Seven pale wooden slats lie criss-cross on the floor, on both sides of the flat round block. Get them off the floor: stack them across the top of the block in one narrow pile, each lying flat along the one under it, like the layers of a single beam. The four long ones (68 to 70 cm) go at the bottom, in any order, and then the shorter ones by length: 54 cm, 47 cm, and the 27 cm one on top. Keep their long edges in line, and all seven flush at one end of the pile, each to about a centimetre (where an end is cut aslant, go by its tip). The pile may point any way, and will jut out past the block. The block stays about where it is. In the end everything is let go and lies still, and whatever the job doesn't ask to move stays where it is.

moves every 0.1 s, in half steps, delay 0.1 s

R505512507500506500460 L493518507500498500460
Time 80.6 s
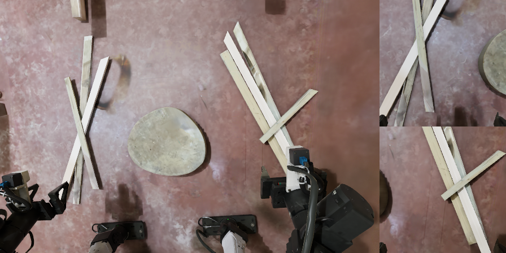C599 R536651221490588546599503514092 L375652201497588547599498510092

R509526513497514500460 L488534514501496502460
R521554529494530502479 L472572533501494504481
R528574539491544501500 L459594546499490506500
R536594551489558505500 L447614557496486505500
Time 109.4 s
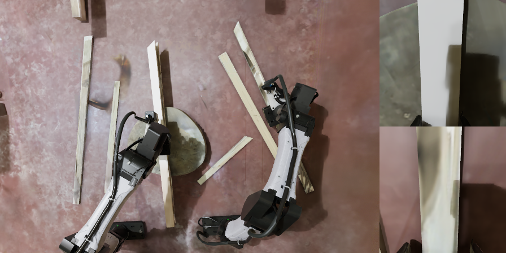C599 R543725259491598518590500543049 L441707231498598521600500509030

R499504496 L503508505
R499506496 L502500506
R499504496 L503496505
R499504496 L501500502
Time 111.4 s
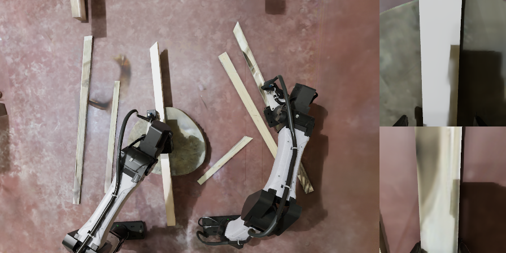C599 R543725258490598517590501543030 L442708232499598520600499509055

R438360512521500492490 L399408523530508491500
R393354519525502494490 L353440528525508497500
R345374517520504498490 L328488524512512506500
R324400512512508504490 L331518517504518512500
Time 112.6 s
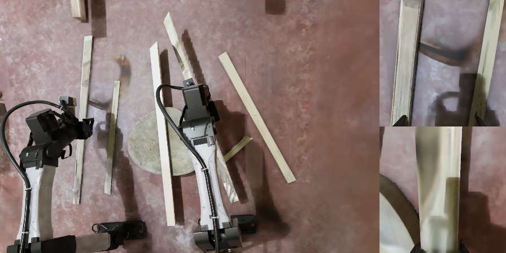C599 R473699255491597520594502534030 L364702248494593536600507498055

R359454436511538509490 L417508518499520506500
R371456415510538510490 L442508515500516503500
R397462407510534510490 L474506509500512500500
R417464412513532511490 L491504504500508497500
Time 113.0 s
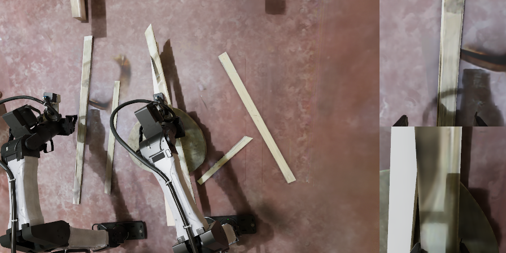C599 R452699242492598519597503525030 L352703250494593535599510493055

R450474447514526510490 L500504500500506497500
R471486474514522510490
R489482495513516508490 L498504501
R496470501512512506490 L497504500
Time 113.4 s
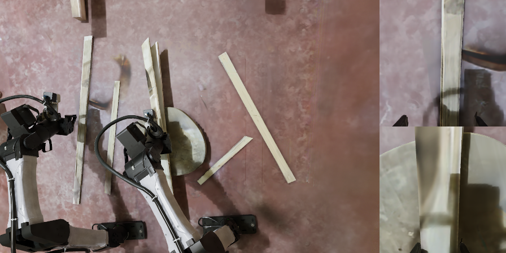C599 R444702232493598520599504516030 L352703251495593536599510490055

R491458504513506505490 L497504500
R489456505515504507490 L497504500
R489456505515502507490
R489456505515502507490
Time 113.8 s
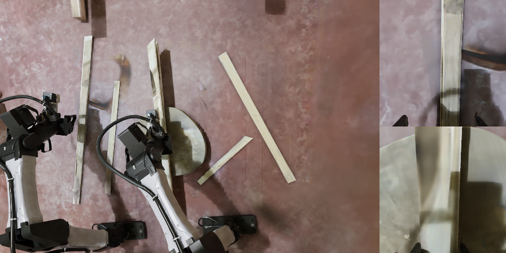C599 R445703232494598521599504513030 L352703251496593536599509489055

R492462503511502505490
R495476503507502503490
R498490504
R498494504
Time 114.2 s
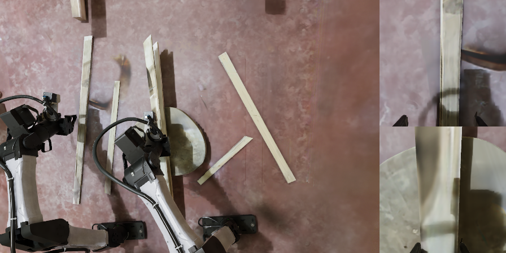C599 R444699232492596525599505512030 L352703251496593536599508489055

R497496502
R497496502
R497494502
R497496502
R497496502
hold
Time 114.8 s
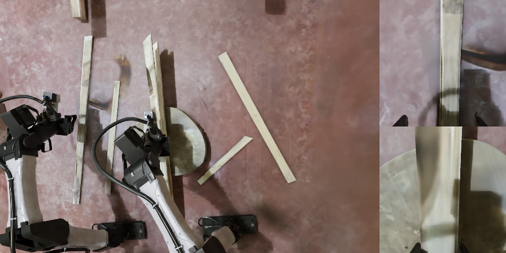C599 R444698233492596526599505512030 L352703251496593536599508489055

hold
hold
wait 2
R502516496496500498490 L500522497496500498496
R503530493494500495490 L500542497490500497500
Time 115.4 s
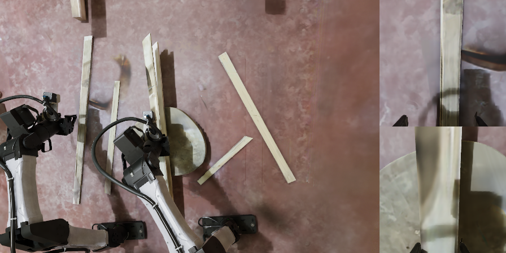C599 R443698233491596527599506512030 L352703251496593536599508489054

R503544490490500493490 L503580490483500493500
R504558492486500490490 L506604484476500490500
R506564491485500489490 L507594483477500492500
R506564491485500489490 L507574485483500493500
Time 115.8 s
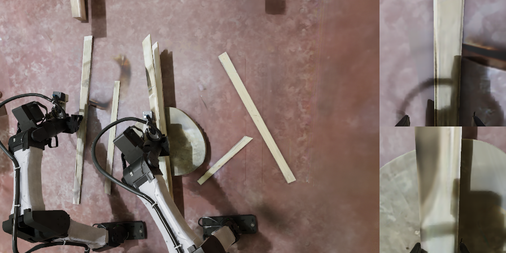C599 R443699233492596525599505512030 L352716250500596527599504489052

R507548493489500491490 L505546487489500495500
R507538493491500494490 L505532489490500497500
R507534493491500494490 L504520492493500497500
R507534493491500494490 L503514493
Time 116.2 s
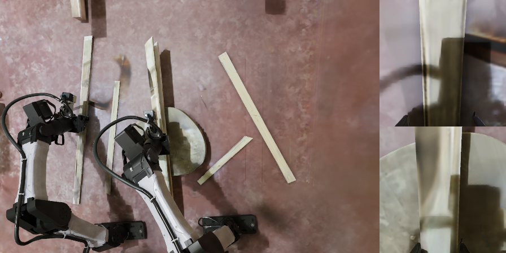C599 R443702232494597523599503512030 L353724248502598521599500489052

R507534493491500494490 L502504496
R507534493491500494490 L502498496
R505528494494500495490 L502498496
R505520494495500496490 L500498497
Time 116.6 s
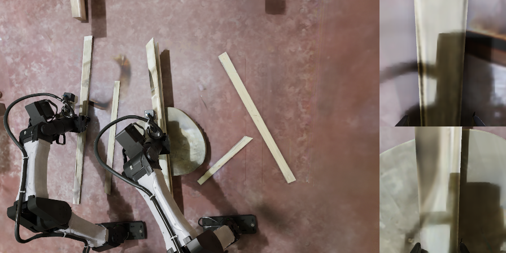C599 R443705232496598521599502512030 L353726248502598520599500489052

R505512494
R504510495
R504508495
R503504498
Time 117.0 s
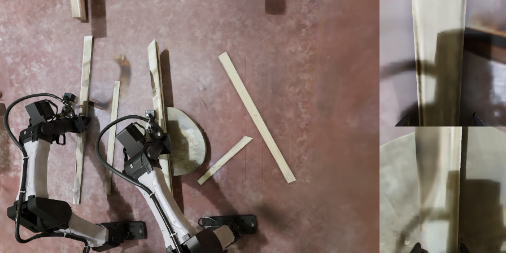C599 R444706231497598520599501512030 L353726247503598519599499489052

R502502499 L500496503
hold
hold
hold
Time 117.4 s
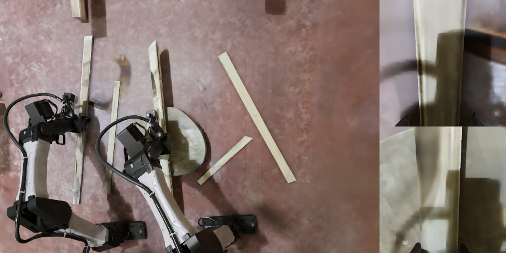C599 R444706231497598520599501512030 L353725247503598519599499489052

hold
R498500501500500500525 L500500500501500502464
R498500501500500500525 L500500500500500500464
R498498501500500500517 L502500499500500500484
L500500500500500500485
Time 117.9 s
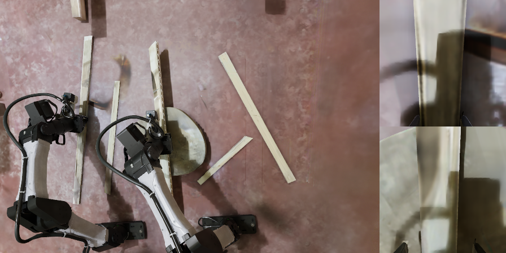C599 R444706231497598520599501512054 L353725247503598519599499489032

L500500500500500500485
L500500500500500500485
R498480501505500504500 L501484502503500500490
R498462504507500507500 L500466503506500501490
R520432510518498512500 L506426508511500505490
R542400517527494517500 L510384515516500506490
R591406531530486515500 L555356529519496506490
R633434545529480509500 L592344547523494505490
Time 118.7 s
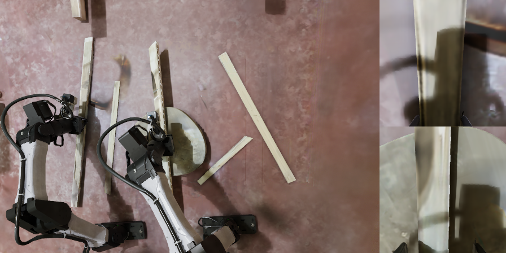C599 R449698233491596528599505514054 L354719246503598518599499489032

R659480544520474498500 L638354552520492503490
R660508538515468490500 L658374542516488498490
R650510535512464486500 L656392526513482498490
R647504538512460486500 L648396515510478497490
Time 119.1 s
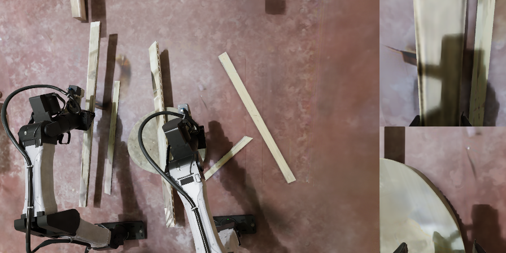C599 R475699241492594534598502518054 L376705253503598521599499488032

R645498539511460485500 L649404502512476499490
R647498540511460485500 L654414499516474498490
R645506542508460484500 L657438479512474496490
R644512547506460484500 L656446467511474495490
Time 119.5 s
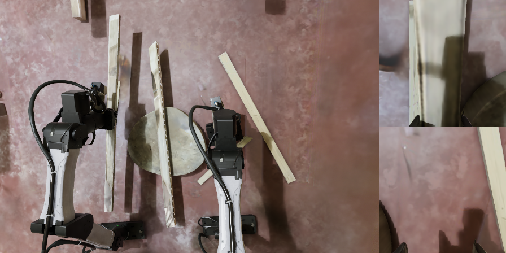C599 R502701248495593535596494529054 L402697253503598522600498493032

R628506549507462485500 L648450453511474495490
R612496548508464487500 L644458440509474496490
R577490536507468490500 L623474435507476495490
R553488529505474494500 L605486440505478497490
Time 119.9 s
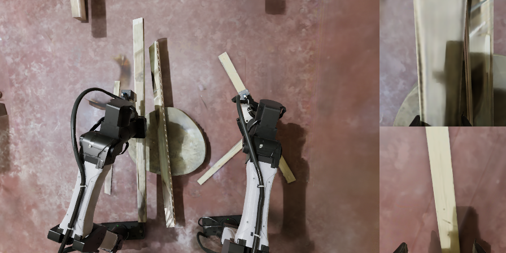C599 R527705254498594534590487542054 L432694245504597523600496500032

R524488520506480498500 L563498460506480498490
R509486516507488500500 L529504479509482499490
R503486510507492503500 L506494488508486501490
R501484512507496503500 L496480491508490501490
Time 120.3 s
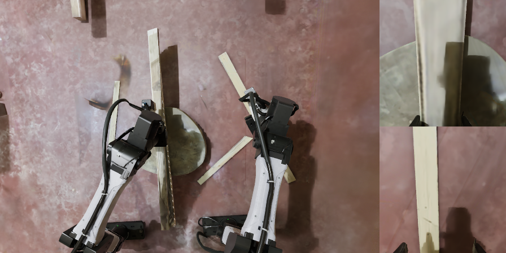C599 R529705255497594534587486548054 L442699240504597522600495505032

R501484512507496503500 L495470496510492500490
R503484510507498503500 L497470495510496500490
R504488509 L497470495510496500490
R502490506 L497470495508496501490
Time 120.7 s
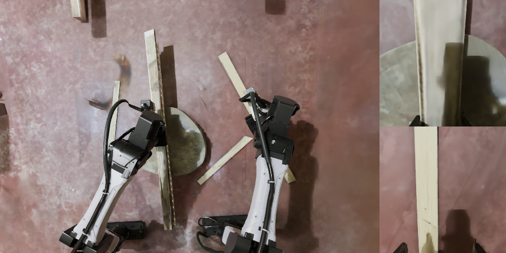C599 R529705256496594535586486549054 L441699240503597522600496508032

R501492504 L498472497507498500490
R500494503 L500484497
R500496503 L503494498
L503504498
